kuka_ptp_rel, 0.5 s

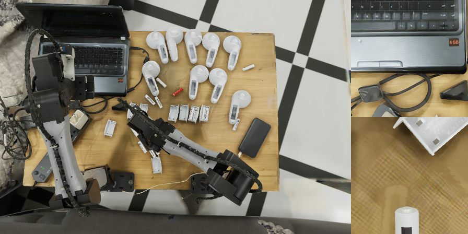R joints 57 84 49 -39 4 16, 173 40 54, 21 19 -96, 65 -76 -1, 10. L joints 13 77 99 -84 5 12, 277 248 306, 48 2 -88, -1 -100 -2, 93. Camera -17 -50 1263, 20 1 -98, 2 -100 0

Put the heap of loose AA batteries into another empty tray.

R: PTP_REL {A1 -17.43, A2 4.90, A3 8.37, A4 -15.65, A5 -3.20, A6 13.35}
R: GRIP(5.2)
